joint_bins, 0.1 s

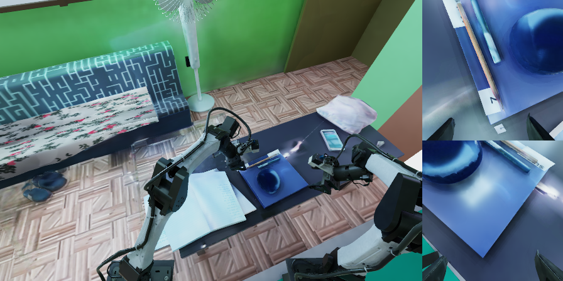R joints -26 102 67 -53 -39 -90, 330 -349 74, 30 56 -77, 90 -43 3, 89. L joints -34 139 124 -53 28 48, 413 -69 73, 1 -57 -82, -100 -4 2, 71. Camera -40 50 802, 62 2 -79, -1 -100 -3

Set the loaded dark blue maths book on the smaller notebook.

128 129 126 130 128 129 248 129 129 128 126 129 132 199
